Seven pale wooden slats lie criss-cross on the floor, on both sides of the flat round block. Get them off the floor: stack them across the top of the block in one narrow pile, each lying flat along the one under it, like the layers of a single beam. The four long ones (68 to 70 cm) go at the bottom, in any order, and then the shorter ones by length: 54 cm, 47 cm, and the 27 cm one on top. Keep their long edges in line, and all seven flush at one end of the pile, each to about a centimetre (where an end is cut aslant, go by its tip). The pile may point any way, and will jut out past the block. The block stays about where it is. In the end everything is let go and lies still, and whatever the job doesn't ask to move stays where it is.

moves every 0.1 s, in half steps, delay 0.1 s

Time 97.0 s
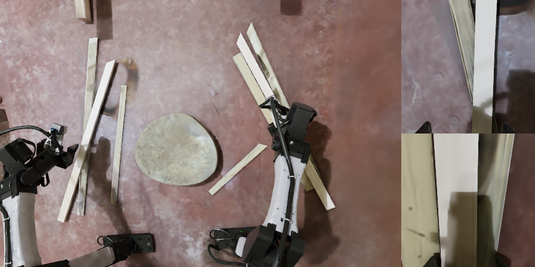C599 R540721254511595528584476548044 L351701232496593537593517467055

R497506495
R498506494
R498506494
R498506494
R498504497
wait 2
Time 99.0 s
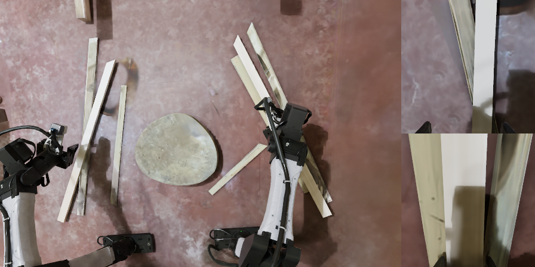C599 R532715251509597522586482548030 L351701232496593537593517467055

R326398565519524523490
R329418546514530530490
R325432534509532533490
R321448514506534533490
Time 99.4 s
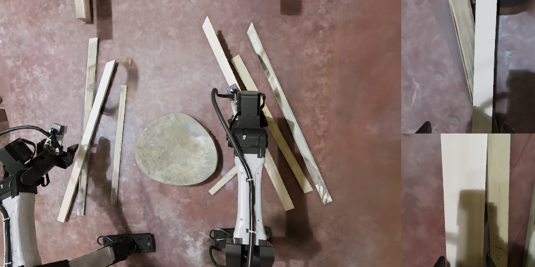C599 R504703258502597524590488542030 L351701232496593537593517467055

R316456501506534530490
R317460478507534524490
R323462462508534521490
R337466437507534517490
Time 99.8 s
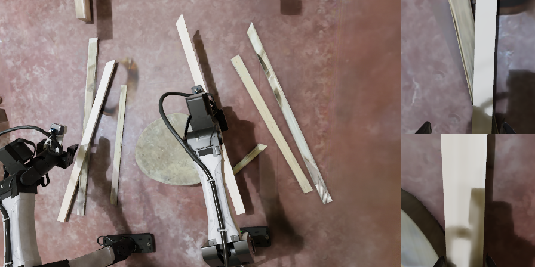C599 R474701254494597522595498532030 L351701232496593537593517467055

R353466418508534514490
R383472409508534511490
R404466414512532514490
R441464449516528513490
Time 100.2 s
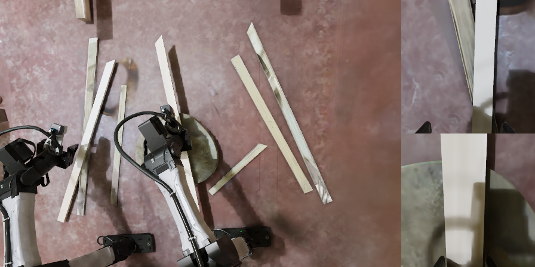C599 R447706235494598518598502521030 L351701232496593537593517467055

R468472479518522512490
R488470501516516508490
R500462510515510507490
R496454512515506507490
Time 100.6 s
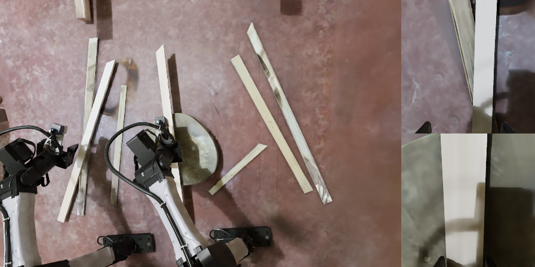C599 R444708231494598519599504513030 L351701232496593537593517467055

R494452512515504507490
R494452512515502507490
R494452512515502507490
R495456511515500507490
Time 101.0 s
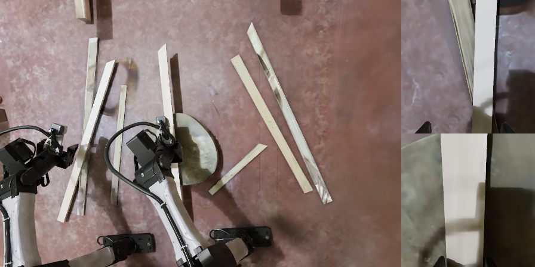C599 R444707232494598521599504512030 L351701232496593537593517467055

R494466509511500505490
R496484505507500503490
R496498501
R496502501
